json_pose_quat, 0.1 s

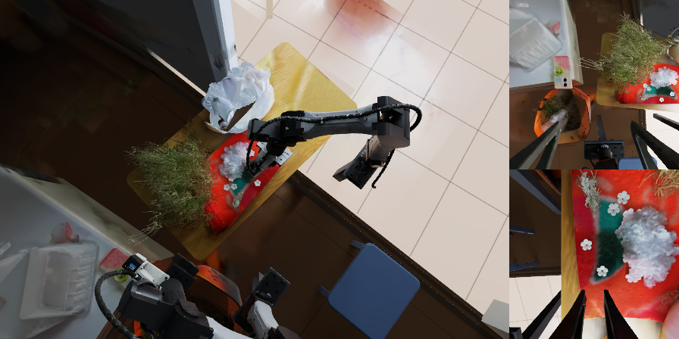R 271 -59 82, -2 36 -93, 100 -7 -4, 26. L 274 352 300, 46 0 -89, -2 -100 -1, 93. Camera 183 116 1089, 10 -13 -99, -78 -63 0
{"right": {"position": [0.271, -0.059, 0.082], "rotation": [0.142, -0.721, -0.668, -0.120], "gripper": 0.026}, "left": {"position": [0.274, 0.352, 0.300], "rotation": [0.000, -0.972, 0.010, -0.237], "gripper": 0.093}}

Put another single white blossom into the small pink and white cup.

{"right": {"position": [0.281, -0.049, 0.062], "rotation": [0.128, -0.726, -0.663, -0.131]}}
